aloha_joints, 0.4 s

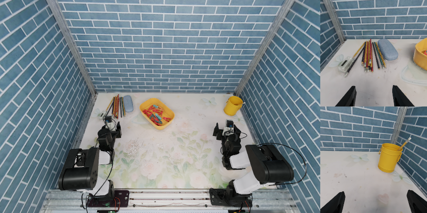R joints 2 89 10 72 15 -6, 360 -341 121, 96 -24 -12, -22 -96 14, 92. L joints 4 85 16 55 0 1, 375 331 110, 97 7 -24, 7 -100 -2, 55. Camera -132 66 881, 64 -2 -77, 0 -100 2
[0.068, 1.489, 0.281, 0.959, -0.006, 0.022, 0.59, 0.034, 1.559, 0.182, 1.261, 0.265, -0.109, 1.00]

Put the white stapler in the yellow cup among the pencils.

[0.287, 1.547, 0.736, 0.193, 0.271, 0.231, 0.59, 0.034, 1.559, 0.182, 1.261, 0.265, -0.109, 1.00]
